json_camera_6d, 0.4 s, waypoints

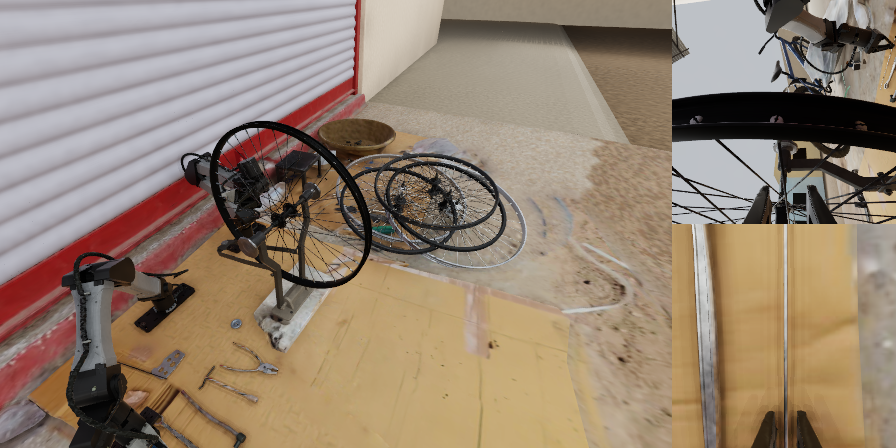R -428 542 727, 34 83 44, -46 56 -69, 15. L -314 -60 982, -20 51 -83, 13 86 50, 24. Camera 887, 0 -79 -61
{"right": {"position": [-0.428, 0.542, 0.727], "rotation": [0.817, -0.030, -0.576, -0.465, 0.558, -0.688], "gripper": 0.015}, "left": {"position": [-0.314, -0.060, 0.982], "rotation": [-0.971, 0.011, 0.241, 0.133, 0.858, 0.495], "gripper": 0.024}}

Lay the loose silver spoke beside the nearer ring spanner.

{"right": {"position": [-0.429, 0.529, 0.717], "rotation": [0.821, -0.018, -0.570, -0.466, 0.555, -0.689], "gripper": 0.016}, "left": {"position": [-0.327, -0.048, 0.957], "rotation": [-0.954, -0.029, 0.299, 0.132, 0.854, 0.504], "gripper": 0.024}}
